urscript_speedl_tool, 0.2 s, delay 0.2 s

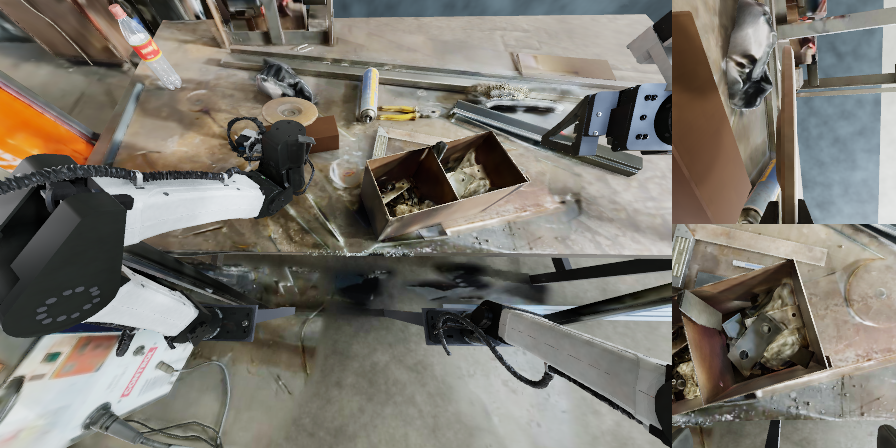R 358 243 226, 0 86 51, 100 0 -1, 94. L -120 390 409, -13 20 97, 10 -97 22, 8. Camera 554, -2 93 36, 100 2 0

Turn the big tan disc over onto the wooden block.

speedl(in_tool([0.000, 0.000, 0.000, 0.00, 0.00, 0.00]), a=5) # right
rq_move(0) # right
speedl(in_tool([0.000, -0.062, 0.024, 0.02, -0.01, 0.01]), a=5) # left
rq_move(255) # left
